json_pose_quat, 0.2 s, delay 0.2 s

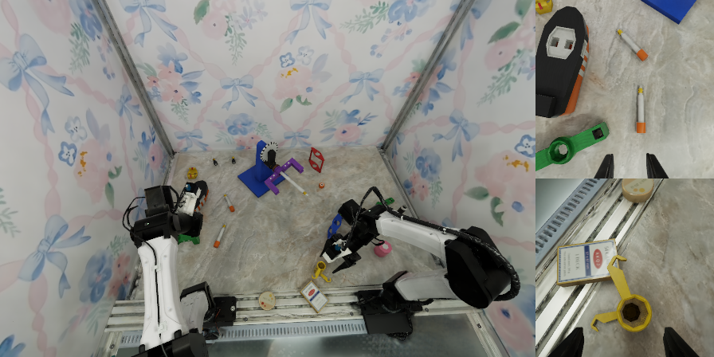R 114 -115 86, -35 61 -72, 88 48 -1, 59. L 228 324 213, 54 -14 -83, -24 -97 1, 24. Camera -123 113 859, 62 -3 -78, -5 -100 1
{"right": {"position": [0.114, -0.115, 0.086], "rotation": [0.328, -0.474, -0.796, -0.186], "gripper": 0.059}, "left": {"position": [0.228, 0.324, 0.213], "rotation": [0.041, 0.949, -0.113, 0.292], "gripper": 0.024}}

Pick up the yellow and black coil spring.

{"right": {"position": [0.116, -0.102, 0.072], "rotation": [0.325, -0.484, -0.788, -0.198], "gripper": 0.060}, "left": {"position": [0.228, 0.325, 0.213], "rotation": [0.041, 0.949, -0.113, 0.291]}}
